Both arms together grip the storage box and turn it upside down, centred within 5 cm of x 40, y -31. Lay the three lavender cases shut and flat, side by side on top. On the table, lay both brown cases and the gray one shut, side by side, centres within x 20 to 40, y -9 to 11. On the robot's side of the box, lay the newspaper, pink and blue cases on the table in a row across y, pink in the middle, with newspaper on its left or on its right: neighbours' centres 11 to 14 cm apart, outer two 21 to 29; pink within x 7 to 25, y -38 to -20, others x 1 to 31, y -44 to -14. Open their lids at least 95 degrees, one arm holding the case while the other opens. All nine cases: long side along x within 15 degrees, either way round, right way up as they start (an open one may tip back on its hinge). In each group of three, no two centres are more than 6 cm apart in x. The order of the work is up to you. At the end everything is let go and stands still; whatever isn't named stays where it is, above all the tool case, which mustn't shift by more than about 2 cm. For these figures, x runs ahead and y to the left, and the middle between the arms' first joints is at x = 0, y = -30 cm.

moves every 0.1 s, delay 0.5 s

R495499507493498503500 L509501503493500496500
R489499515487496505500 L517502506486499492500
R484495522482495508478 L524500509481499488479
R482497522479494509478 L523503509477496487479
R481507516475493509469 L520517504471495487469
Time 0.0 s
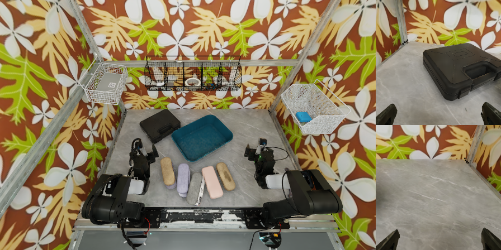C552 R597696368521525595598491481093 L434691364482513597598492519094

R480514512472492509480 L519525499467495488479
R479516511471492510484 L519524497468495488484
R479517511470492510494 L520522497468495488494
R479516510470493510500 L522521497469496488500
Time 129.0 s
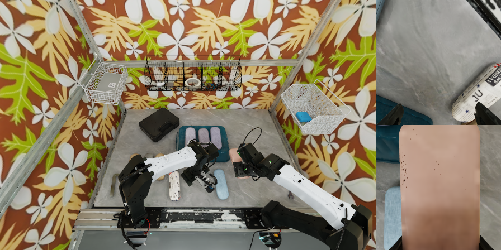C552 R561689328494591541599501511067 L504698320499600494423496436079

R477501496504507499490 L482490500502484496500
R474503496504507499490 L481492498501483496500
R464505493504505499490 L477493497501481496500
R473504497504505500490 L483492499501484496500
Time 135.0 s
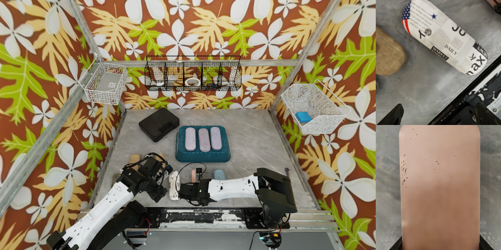C552 R510717311498590543600500505067 L461697307524595518569497427079

R500497500500500500513 L499494508505497499500
R499496499 L499494508505497499500
R499484499499500500506 L500495508505497499500
R498473499499500501505 L499495508505497499500
R497460499 L499495508505497499500
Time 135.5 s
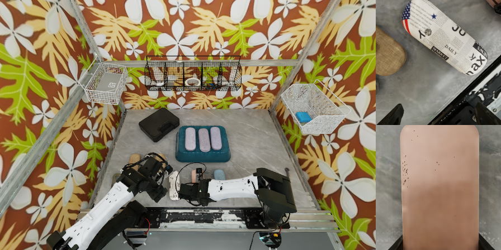C552 R511717311499590543600499505073 L461697307524595518569497427079

R499451500499500503500 L499495508505497499500
R511455504496500503500 L500495508505497499500
R524464509494500502500 L500495508504497499500
R537478513491500500500 L514496506507493498500
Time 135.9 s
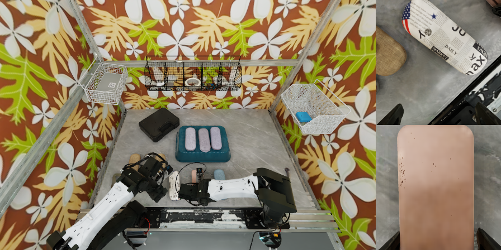C552 R511716311500590543600497505084 L461697307524595518569497427079

R544490515489499499500 L528498504509489498500
R545497512487498499500 L539498504512486496500
R530498505489496500500 L528498509510482496500
R526497505489495502500 L528498514511477495500
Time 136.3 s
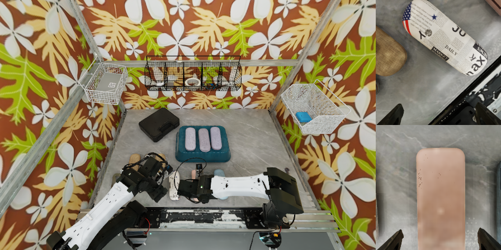C552 R511705312498590544600500505085 L461697308524595519569497427079

R528498507488495503500 L532497514512476494500
R536499509487496503500 L541497510514478493500
R527497507489496503500 L532494513512480492500
R516500501491494504500 L535490516514478490505
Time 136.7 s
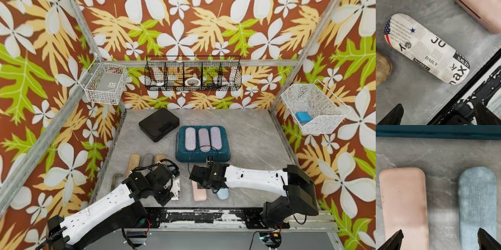C552 R524701318502592539600497501085 L469697304525594522566499425079

R510504498491494504500 L540486516515477488505
R512507499491495504500 L550486512516479489500
R507503500494497505500 L539486513513482489500
R498506497496497506500 L539485513514481488500
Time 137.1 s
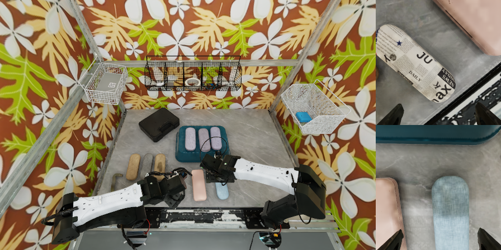C552 R536701324504595529600496499085 L479700303521593531575505434079

R490510495497497507500 L541485512514481488500
R487514495498497507500 L549487509515481489500
R487510496498497507500 L537487510513485490500
R487510497498498506500 L536486511513484490500
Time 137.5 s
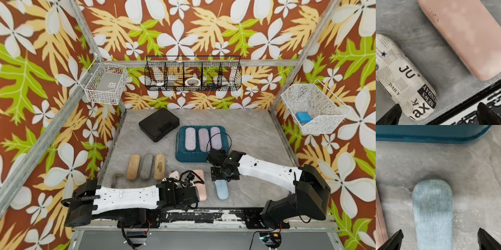C552 R543704325505597522600494502085 L490702302517590541583509446083

R488512498498498505500 L538486510514483490500
R489515497498498505500 L546489508515482491500
R490512496497499505500 L532490507513486493500
R490508497498499505500 L529489508513486493500
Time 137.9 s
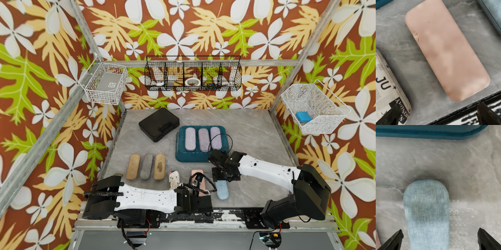C552 R544706325505598521600495502085 L500702302515585550589510456083

R490506498498499506500 L530488509514485494500
R491507497498499505500 L540489507515483494500
R493506497497499504500 L528492507513487496500
R492504497497499504500 L523494507513487497500
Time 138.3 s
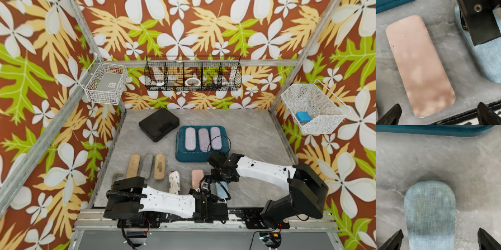C552 R543710325504598521600495504085 L515703301514579559595506469083

R492503497498499505500 L521495509513487498500
R492501497498499505500 L527496509513488498500
R493501497498499505500 L519503510512490499500
R493501496497499505500 L509505510511493500500
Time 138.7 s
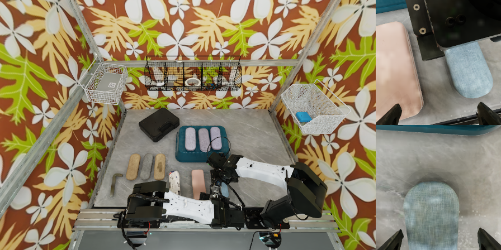C552 R542712325503598522600496504085 L526703300511575566598503480083

R493501496497499505500 L505505510509495501500
R493501496497499505500 L504501510508496500500
R493501496498499504500 L503500509507497500500
R493501497498499504500 L501499509507498500500
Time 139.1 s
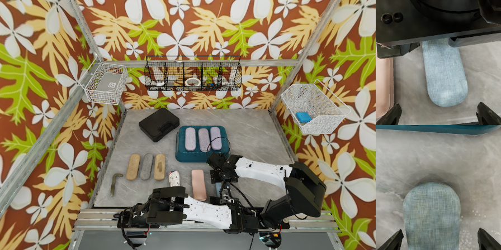C552 R542713325503598521600496504085 L537706299506570572600499492083

R494500497498499504500 L502500509507499500500
R495500497498499504500 L502502509507499500500
R495500497498499503500 L502503508507499500500
R496500498498499503500 L500504508506499501500
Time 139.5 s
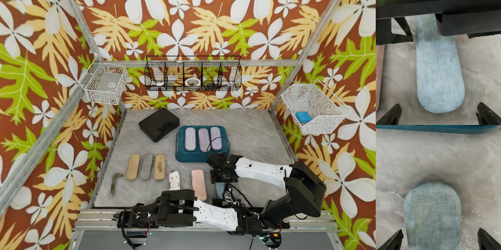C552 R542713325503598521600496504085 L539710300503568574600500496083

R496500498499500503500 L499504508506499501500
R496500498499500503500 L498502508506499501500
R496500498499500503500 L498501508506499501500
R496500498499499503500 L497500508506499502500
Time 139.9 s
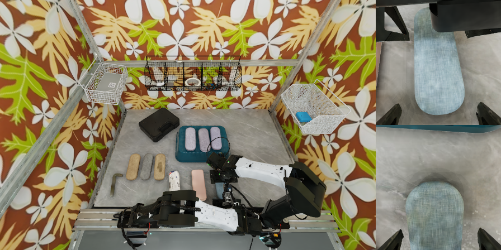C552 R541713324502598521600497504085 L540712300503567574600499497083

R496499498499499503500 L497499508506499502500
R496499499 L496499508506499502500
R496498499 L496498508506499502500
R496499499 L496498508506499502500
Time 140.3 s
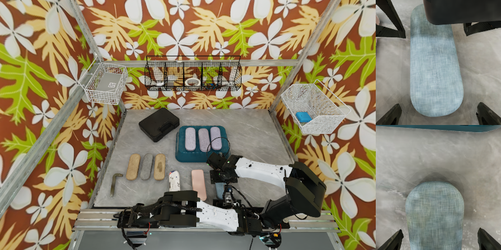C552 R541713324502598521600497504085 L541713300503567574600498497083

R496498499 L496498508506499502500
R496498499 L496498508506499502500
R497498499 L496498508506499502500
R497498499 L497499506506499502500
R496498499 L497499505504499502500
R497499499 L497499503502500502500
R497499499 L498497502
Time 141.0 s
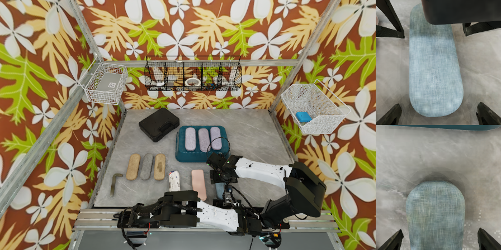C552 R541713324501598520600498504085 L541714300503567574600498497083

R497498499 L498497502
R497498499 L498497502
R497498499 L498497501
R497498499 L498497502
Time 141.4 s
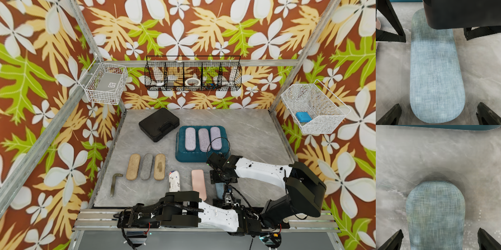C552 R541713324501598520600498504085 L541714301503564577600499498083

R497498499 L498497502
R497498499 L498497502
R498498500 L498497502
R498498500 L498497501
R498498501 L498497501
R499498501 L498498501
R499498501 L498498501
R498498503 L498504504501499501500
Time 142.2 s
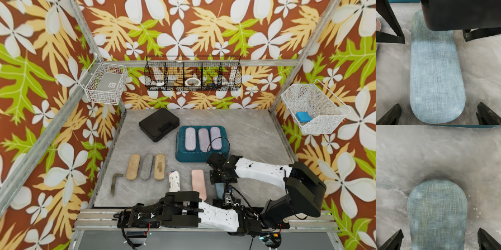C552 R541713324500598519600499504085 L541714301503564577600499498083

R498498505 L498510507501498501500
R498498507500499501494 L499513508
R498498508500498501494 L499515509500497500500
R497498507500498501487 L500510507500498500495
R497497507501499501490 L502505505500498499495
R496497506501500501484 L502501503500499498486
R496497506501500501489 L502501502500499498489
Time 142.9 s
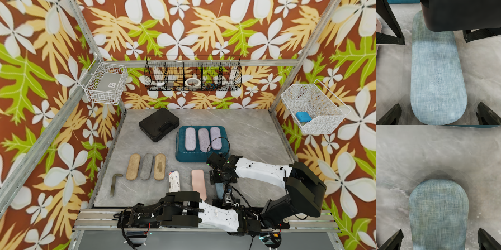C552 R540713324500598519600499505085 L540714301502563578600500498083

R496497506501500501484 L502500502500499499484
R496497506501500501489 L502500502500499499489
R498496506500500506488 L501499502500499499494
R500494506500501510489 L501499502
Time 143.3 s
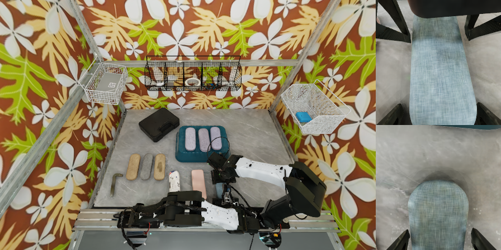C552 R541714324499598519600499507068 L540718303500563578600501499077

R500492506500501516489 L501499502
R501491505500501520490 L501499501
R501491504500501522490
R501490504500501523490 L500499500
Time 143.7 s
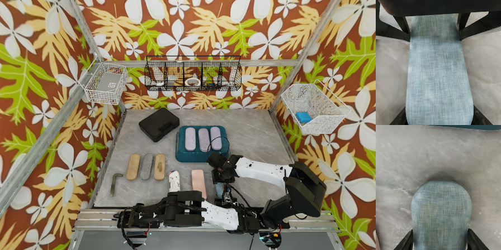C552 R540713324498598518600501507060 L540718303500563578600500499060

R500491504500500523490 L500498500498500500500
R500491504500500523490
R500491504500500523490
R499491504500499523490 L498498500
